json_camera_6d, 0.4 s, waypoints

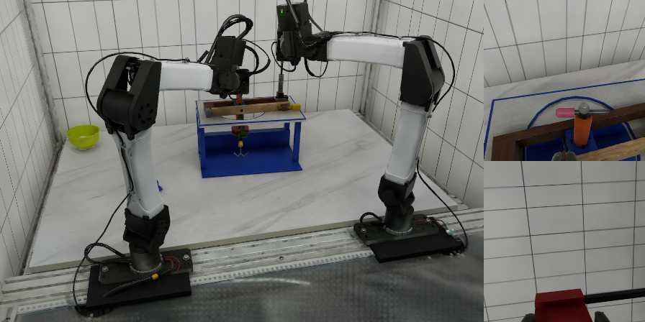R 128 -346 1219, 3 -39 92, -3 92 39, 37. L -28 -219 1213, 5 -16 99, 100 2 -5, 0. Camera 685, 0 -87 -49
{"right": {"position": [0.128, -0.346, 1.219], "rotation": [0.999, 0.040, -0.017, -0.030, 0.920, 0.391], "gripper": 0.037}, "left": {"position": [-0.028, -0.219, 1.213], "rotation": [0.009, -0.987, -0.160, 0.999, 0.017, -0.047], "gripper": 0.000}}

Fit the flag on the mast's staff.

{"right": {"position": [0.123, -0.311, 1.243], "rotation": [0.998, -0.044, -0.053, 0.058, 0.945, 0.323], "gripper": 0.000}, "left": {"position": [-0.028, -0.219, 1.213], "rotation": [0.009, -0.987, -0.160, 0.999, 0.017, -0.047], "gripper": 0.000}}
